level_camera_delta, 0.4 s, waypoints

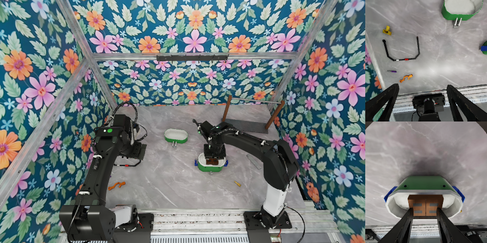R 151 796 393, 0 100 0, 100 0 -3, 45. L -229 682 361, 4 97 25, 99 0 -16, 88. Camera 888, -1 78 63, 100 1 0

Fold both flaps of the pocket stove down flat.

R502502499499500499491 L500500500500500500499
